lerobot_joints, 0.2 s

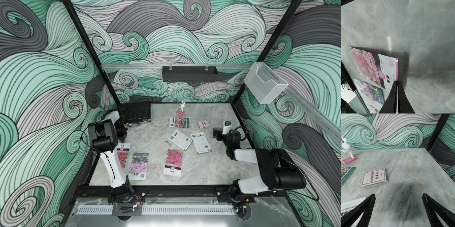R joints -1 90 22 44 1 1, 386 -314 80, 91 -4 -41, -4 -100 1, 90. L joints 16 125 94 -79 -8 -76, 315 412 33, -37 4 -93, 93 -1 -37, 1. Camera -55 60 795, 64 0 -77, 0 -100 0
{"right_j1.pos": -1.4, "right_j2.pos": 90.4, "right_j3.pos": 22.1, "right_j4.pos": 43.6, "right_j5.pos": 1.4, "right_j6.pos": 1.1, "right_grip.pos": 100, "left_j1.pos": 15.5, "left_j2.pos": 125.0, "left_j3.pos": 94.2, "left_j4.pos": -79.4, "left_j5.pos": -7.5, "left_j6.pos": -75.8, "left_grip.pos": 1}

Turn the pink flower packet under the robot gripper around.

{"right_j1.pos": -1.4, "right_j2.pos": 90.4, "right_j3.pos": 22.1, "right_j4.pos": 43.6, "right_j5.pos": 1.4, "right_j6.pos": 1.1, "right_grip.pos": 100, "left_j1.pos": 16.2, "left_j2.pos": 125.7, "left_j3.pos": 94.1, "left_j4.pos": -81.9, "left_j5.pos": -6.9, "left_j6.pos": -75.9, "left_grip.pos": 0}
